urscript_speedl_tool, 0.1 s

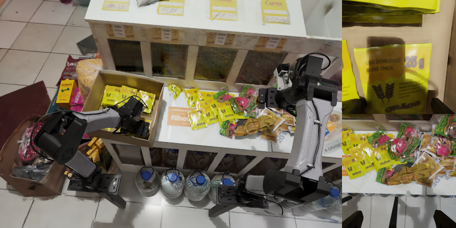R 374 609 426, 3 89 46, 100 0 -7, 91. L -133 901 455, 22 95 24, 95 -16 -25, 84. Camera 919, 2 85 52, 100 -2 0

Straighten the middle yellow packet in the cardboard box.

speedl(in_tool([0.000, 0.000, 0.000, 0.00, 0.00, 0.00]), a=5) # right
rq_move(0) # right
speedl(in_tool([0.005, 0.004, -0.034, 0.00, 0.00, 0.00]), a=5) # left
rq_move(23) # left
